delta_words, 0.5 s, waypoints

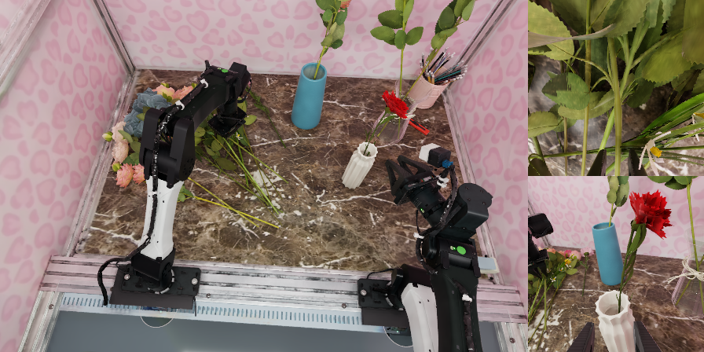R 304 637 360, -38 15 91, 92 14 36, 32. L -112 813 562, -8 99 6, 66 1 75, 18. Camera 871, 0 89 46, 100 0 0

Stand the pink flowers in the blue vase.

R right 0 tipaway 0 close 1 L left 4 down 14 away 3 tipaway 0 close 1
